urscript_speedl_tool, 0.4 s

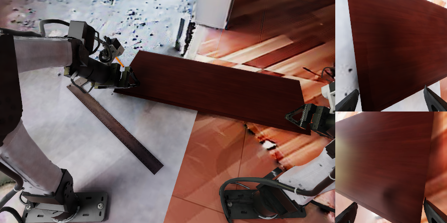R 387 549 321, -33 77 55, 89 44 -9, 92. L -129 549 456, 56 78 28, 82 -47 -33, 92. Camera 617, 1 84 54, 100 -1 0

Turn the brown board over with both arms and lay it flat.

speedl(in_tool([-0.026, 0.026, 0.038, -0.12, -0.05, 0.01]), a=5) # right
rq_move(0) # right
speedl(in_tool([-0.026, -0.027, 0.036, 0.12, -0.05, -0.03]), a=5) # left
rq_move(0) # left
